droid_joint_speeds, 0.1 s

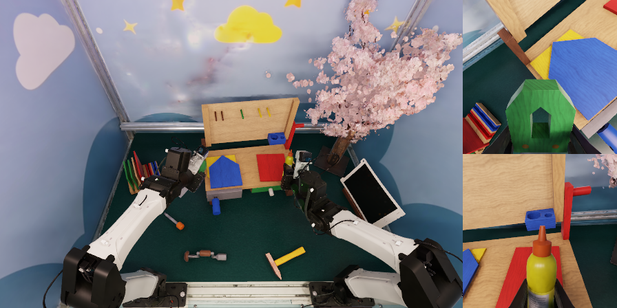R joints 32 72 37 20 22 15, 368 -151 228, 96 14 -25, 10 -98 -15, 26. L joints -19 74 59 -28 -2 19, 354 189 214, 70 -21 -68, -50 -83 -26, 52. Camera -124 68 897, 63 -1 -77, -1 -100 1

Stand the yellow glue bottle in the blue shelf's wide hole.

[-0.11, 0.36, -0.03, 0.90, -0.21, -0.33, 1.00, -0.37, 0.00, -0.04, 0.34, -0.52, -0.39, 0.89]
